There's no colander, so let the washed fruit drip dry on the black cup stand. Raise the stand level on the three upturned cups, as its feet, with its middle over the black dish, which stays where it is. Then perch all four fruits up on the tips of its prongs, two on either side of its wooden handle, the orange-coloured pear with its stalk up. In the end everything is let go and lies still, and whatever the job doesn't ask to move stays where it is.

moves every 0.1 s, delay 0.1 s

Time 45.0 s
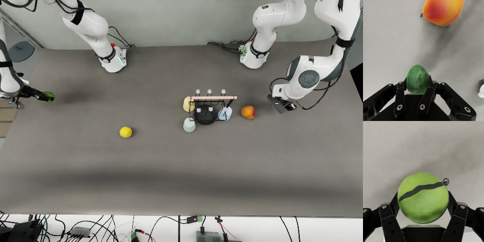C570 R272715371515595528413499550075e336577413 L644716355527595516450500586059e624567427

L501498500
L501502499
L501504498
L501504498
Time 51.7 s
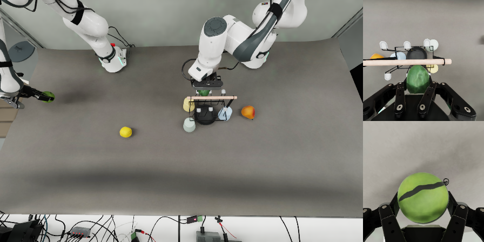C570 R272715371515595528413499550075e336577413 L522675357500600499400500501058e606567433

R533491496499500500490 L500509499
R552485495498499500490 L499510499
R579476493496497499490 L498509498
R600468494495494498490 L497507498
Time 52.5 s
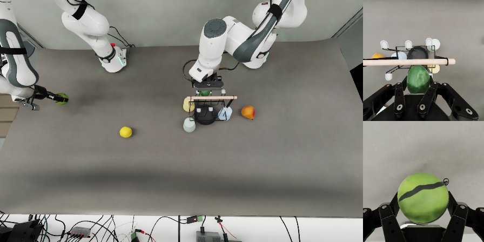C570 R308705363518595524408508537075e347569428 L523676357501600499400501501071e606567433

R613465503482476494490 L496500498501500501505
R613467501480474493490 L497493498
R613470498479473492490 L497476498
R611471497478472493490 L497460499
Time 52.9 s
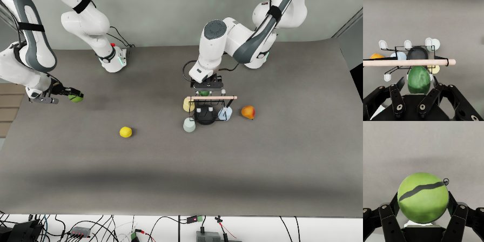C570 R341694361519597515402517511075e353565449 L523677357500600499400500501083e606567433

R609472496478472494490 L501451497501500500505
R608472495477472494490 L507446497502500500505
R608472495477472495490 L523455487504498502505
R606472495478472495490 L536466479507497505500
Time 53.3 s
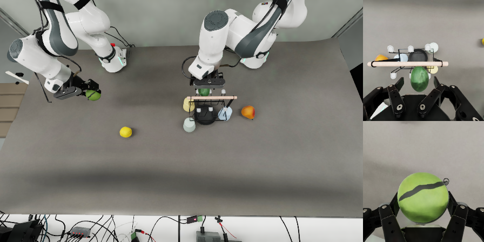C570 R373685357522598502405522478075e354566462 L523667354501600498400501499088e606567434

R605473495478472497490 L551479469513494509500
R604473495478472497490 L561489462517491513500
R604472493478473498490 L560496464520490514500
R604470491479473499490 L554500468521489515500
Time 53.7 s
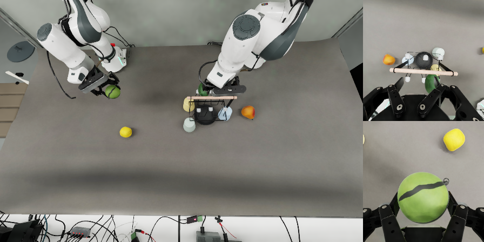C570 R405677355525596489417515446075e352567466 L539663343495600506401496489088e609566434

R604470488479473500490 L545506474522490515500
R606471485480473501490 L538511477522490516500
R606474482480473503490 L537519480523490517500
R606476479479473505490 L538525482524490517500
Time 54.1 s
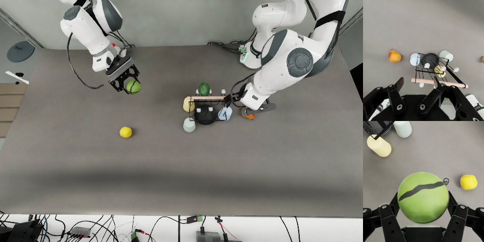C570 R436666354529592476435501424075e355566462 L558667335484596523404490473088e614568426

R607476478479473507490 L538530487524490517500
R609476478479474507490 L537533490524490517500
R610474478479475507490 L536538495526489517500
R610473477479476507490 L536543499527488517500
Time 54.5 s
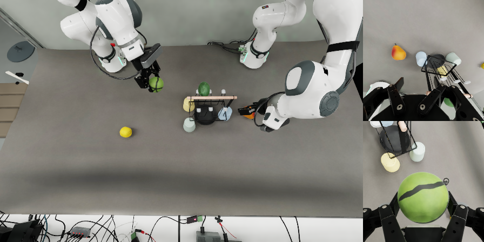C570 R467658350531588465461478411075e365565451 L575679333471587541410489458088e619574412

R610472477479477507490 L537548501529488517500
R612472477479477508490 L538552502530488517500
R608474479481480508490 L539554501529489517500
R607476482483482508490 L539555499527489516500
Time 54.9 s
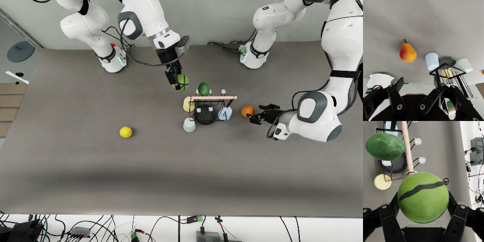C570 R497650345533582453488454412075e377568435 L591697337458569558418498443088e627585397

R598483489487486507490 L534548496520492514500
R591489495489488506490 L529540494513494513500
R579499502491491504490 L518524491506497511500
R570505507492492503490 L510509491502499510500
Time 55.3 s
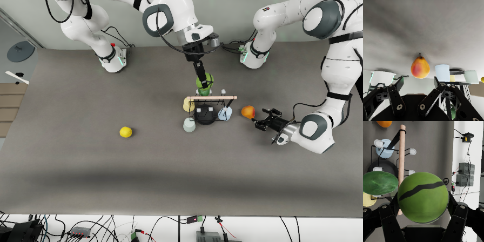C570 R522644342534578447505443418075e390576421 L604717340448552568423506436088e635602383

R559515515493494503490 L502495490499500509500
R551522521493495502490 L498487491498501508500
R540531530493496502490 L497484492498501508500
R532537536494497501490 L496484493498501508500
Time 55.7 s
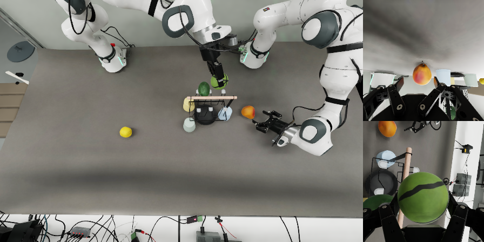C570 R538649346534577446512439422075e401584416 L607721339447550568424507435088e637608380

R520544534495498501490 L496486494498501507500
R512547529496498500490 L496487495498501507500
R502547514496498499490 L496488495498500506500
R497545502497498498490 L496491496499499505500
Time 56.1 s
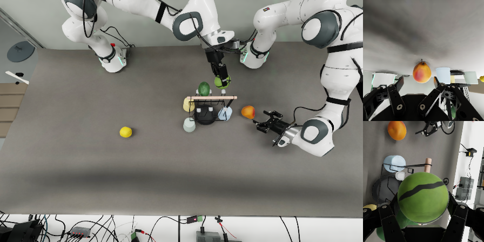C570 R543662354533576444515437424075e407589416 L607719338447549569423504437088e638608380

R495536497498498498490 L496494497499498504500
R496527498498498498490 L496497499500498503500
R500515504498498498490 L497499500
R502507509499497497490
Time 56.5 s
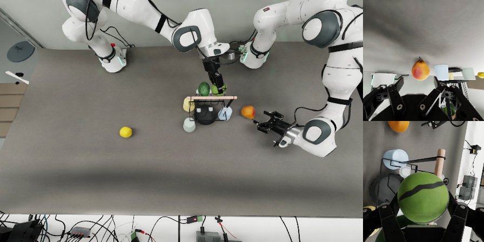C570 R541673350532576443515437424075e408591415 L606717337444548568423500436088e638608380

R503503511499497497490
R503502511499498497490 L499501501
R502502510498498498490 L499502501
R502502510498498498490 L500502502
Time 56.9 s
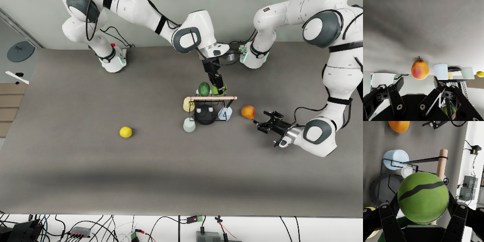C570 R541673350533576443515437424075e409591414 L606717337444548567423500436088e638608380

R501502509 L500502501
R500501508
R499498505
R498496503
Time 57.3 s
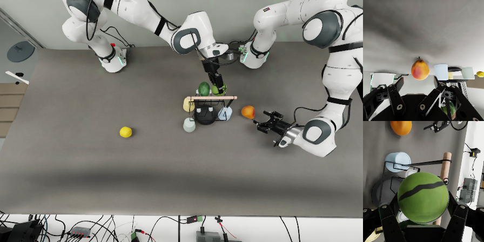C570 R542675352535575443515436425075e409591415 L606717337443547568423500436088e638608380

R498495501
R498496500
R498499499
hold
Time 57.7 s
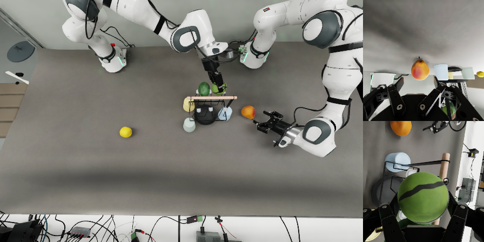C570 R542673353535574443515435426075e408590416 L606717337443547568423500436088e638608380

R500502499
R501502500
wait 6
R501503498 L497503504
R501505496 L493506508
R501507495 L484514520
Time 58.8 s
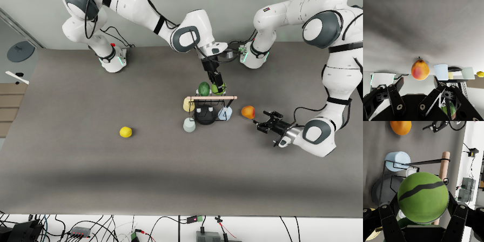C570 R541674353535574443515435426075e408590416 L606717337443547568423500436088e638608380

R501508495 L475521530
R502507495 L470524536
R502504496 L469522539
R503502496500499499514 L475515534498502499500
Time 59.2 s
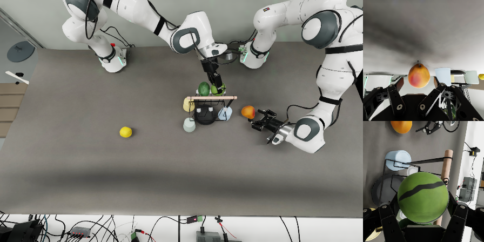C570 R541675352534574443515435425075e408590415 L600724344443546568424502435088e637608380

R503501497500499499514 L481508527497502500500
R503500497500499499514 L490500517496502500500
R503501497500499499509 L496496510496501501500
R501496501 L499494505496501501460
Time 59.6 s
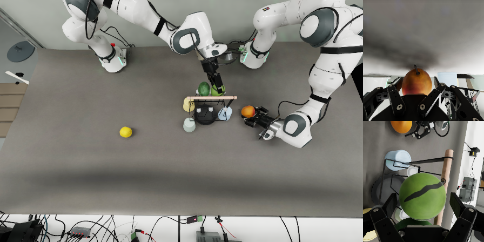C570 R541675352535574443515435425089e409590415 L594729351444546569424503435088e635606380

R498492505 L500495503496501501460
R492480514 L502494501496501501460
R486469523 L503494500497501501460
R474463530501501500491 L503494500497501501460
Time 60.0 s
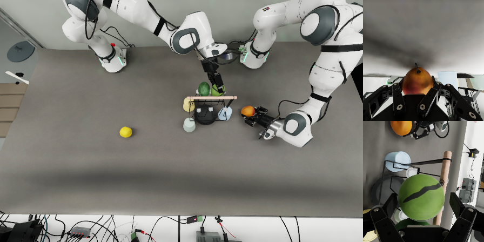C570 R541674353536574443515435426089e408589416 L594728351444547568424503435075e634605381

R461462534502502501491 L503495501497501501460
R436473532505504502491 L502488501497501501490
R415484528507506502500 L502482501497502502490
R401496522510509501500 L502466502497502502490
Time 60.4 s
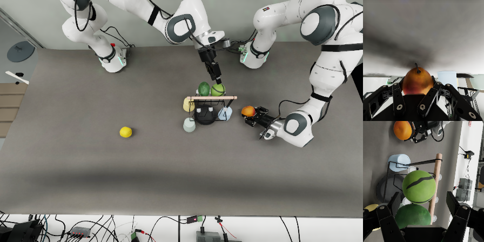C570 R536664359538573443514435425079e400582421 L594728350444547568424503435075e634604381

R394503518513511500500 L501451503498502502490
R393508513515513500500 L501450505
R396511509516515500500 L501455506
R399514503517515500500 L501469507
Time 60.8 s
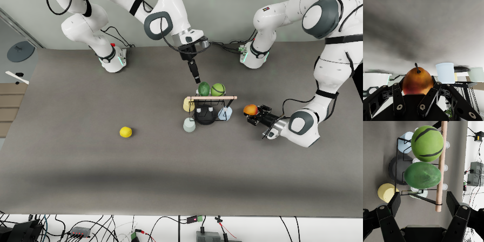C570 R511664362533579449504445417079e385572430 L594718349444548568423501436075e634600384

R402517498517516499500 L500482508
R406520490516516499500 L499491508
R409522484516517499500 L499495507
R412526478516518500500 L499495506
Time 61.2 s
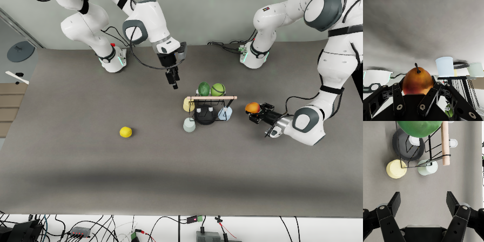C570 R485670358525587458489460409079e375567438 L595713349445548568423500437075e633596387

R414529474517518500500 L500495504
R416532471517519500500 L500494502
R416534470518519501500 L500495501
R417535470518520502500 L500496501
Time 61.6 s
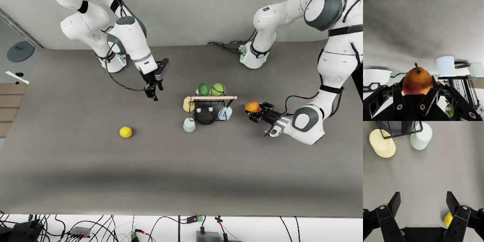C570 R460679347518593468471474408079e370566439 L595712351444548568423501436075e633595387

R421537470518520502500 L500498500
R424539470518520503500
R427540469519520503500
R429540467518520503500
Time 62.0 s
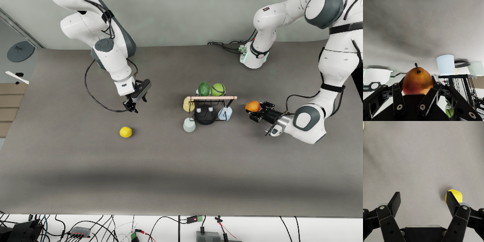C570 R434690336509597479451486414079e369567433 L595711351444548568423500436075e633594388

R432538464518520503500
R433538462516517503500
R435538462514515502500
R444534466511510500500
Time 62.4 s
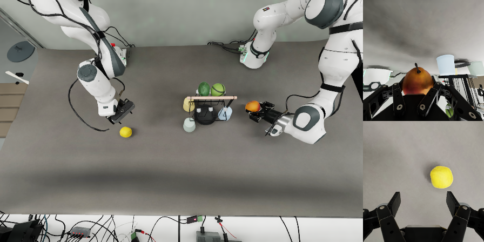C570 R410701324500600491435493425079e369570422 L595711351444548568423500436075e633594388

R452530471509506499500
R468521481507503498500
R481513488506501498500
R495505496505500497500
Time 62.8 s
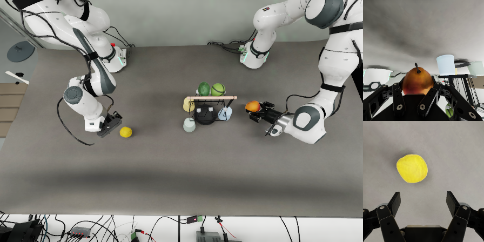C570 R392710314497600496429495430079e369575411 L595711351444548568423500436075e633594388

R504500502504499497500
R507498505504499497500
R507497506504499497500
R507498506504499497500
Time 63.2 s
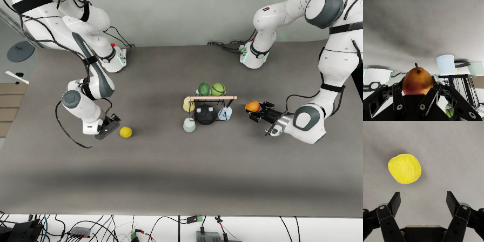C570 R391711312497600497428495430079e369576408 L595711351444548568423500436075e633594388

R507498506504499497500
R507498505503499497500
R506498503
R504499502
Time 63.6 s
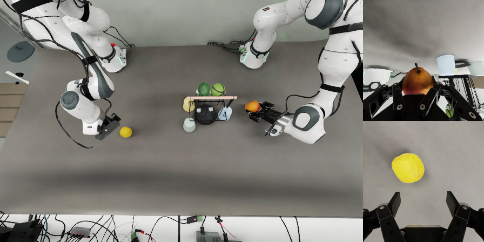C570 R392711313499600499429499430079e369576408 L594712351444548568423501436075e633594388

R502499502
hold
hold
hold
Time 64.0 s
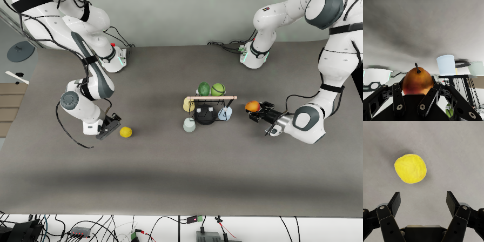C570 R392711314500600500429500429079e369576408 L595712351444548568423500436075e633594388

hold
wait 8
R505502501 L498494499
R510504501 L495489496499501500490
R520512501 L490476491495505506490
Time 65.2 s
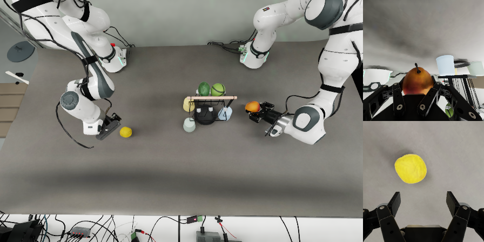C570 R393711314500600500429500429079e369576408 L594712350444548568423500436075e633595388

R528521500 L485463487491510510490
R528535499 L482453485483518520490
R525546496 L482449484478524526490
R516553493 L484449486474529531490
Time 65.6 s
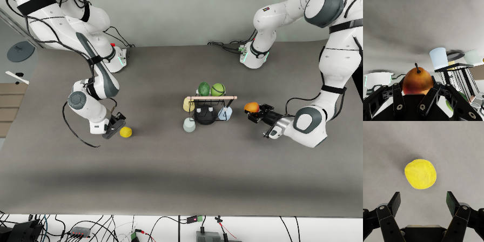C570 R399714316500600501430501428079e371577407 L589704346445548568417482446075e633594388

R509554491 L486453488472532533490
R504545490 L489457489472534534490
R503536489 L490461490472535534490
R503522488 L489463490473536534490
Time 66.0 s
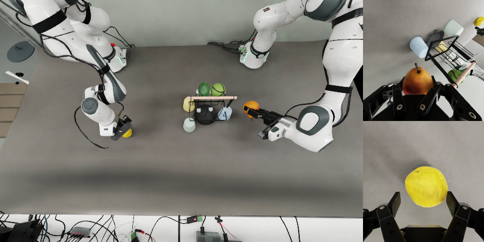C570 R402728317500600502431501428079e374582400 L583691340448549570421441483075e632592389

R503512489 L488464489473536534490
R503506489498502500460 L485466488474537535490
R503505490498502500460 L483469487475537535490
R503503491498502500460 L480473486476537536490
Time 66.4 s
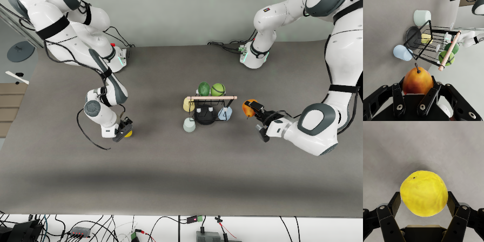C570 R402731316500600501431501428071e375584398 L577680336454553572450418528075e631592389

R502501493498502500460 L477476485477537536490
R502502494499502500460 L475479485479538536490
R502502495499502500460 L473480485479538536490
R501496495 L471482486480539537490
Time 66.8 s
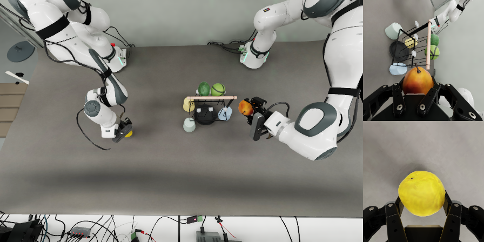C570 R402730315500600501430501429064e375584398 L569672332460555573499420560075e630595387

R501489495 L468483487480539537490
R501473496 L465485489481540537490
R501458498 L463487491481540536490
R500455501 L459490494483539535490
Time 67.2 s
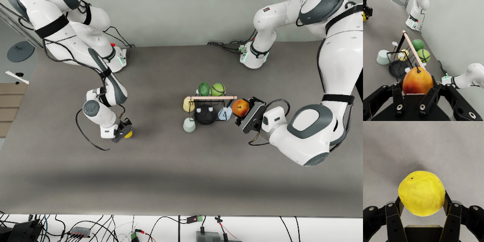C570 R403728314500600500430500429064e375584399 L559665329467557575552445565075e626602382

R499458502 L456492497484538535490
R499472504 L455495500487532529490
R498487505 L455498502490526523490
R498497505 L464507507493518514490
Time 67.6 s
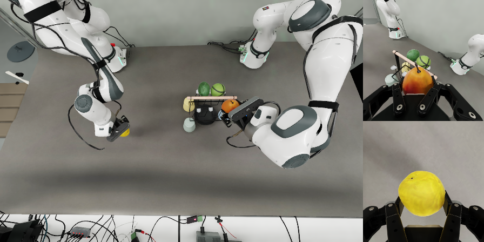C570 R403716313501600499430500429064e373579404 L546662328473559576586480547075e619609377

R498502505 L473515510495512508490
R498502505 L485525515497507503490
R498502505 L493533517498504500490
R499502504 L499533518498503499490
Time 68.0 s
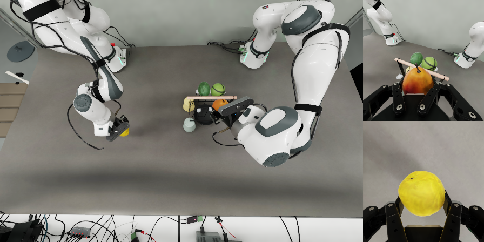C570 R403716313501600500429500429064e373579405 L537665330474559576592492538075e614613376

R499501503 L503530519499502498490
L505519516498502497490
L506510514498502497490
L505504511497503496490
